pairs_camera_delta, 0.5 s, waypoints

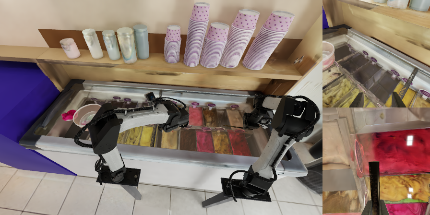R 550 130 889, 0 65 76, -19 75 -63, 9. L -64 -12 691, -52 -48 71, 83 -49 27, 33. Camera 783, 0 -65 -76

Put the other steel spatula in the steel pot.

R: position x=-27 y=-33 z=-48 rotation rx=+7.5 ry=-5.2 rz=-7.5 grip=-9 | L: position x=+0 y=+0 z=+0 grip=+1
